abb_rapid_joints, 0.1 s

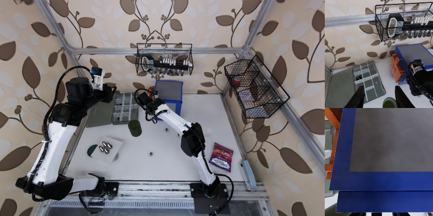R joints 43 128 124 -59 29 42, 441 2 173, 63 -7 -77, -10 -99 0, 34. L joints -17 76 101 -47 -1 -1, 366 204 441, 90 -24 -36, -26 -97 1, 45. Camera -127 -61 895, 63 2 -78, 1 -100 -2
T_ROB_R: MoveAbsJ [43.5,127.5,123.7,-58.6,29.2,42.0], vmax, fine, tool0;
T_ROB_R: g_MoveTo 34.3;
T_ROB_L: MoveAbsJ [-16.5,75.8,101.0,-46.8,-1.0,-0.9], vmax, fine, tool0;
T_ROB_L: g_MoveTo 44.5;

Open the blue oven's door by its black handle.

T_ROB_R: MoveAbsJ [43.6,127.4,122.9,-57.8,29.2,41.2], vmax, fine, tool0;
T_ROB_R: g_MoveTo 34.4;
T_ROB_L: g_MoveTo 44.7;
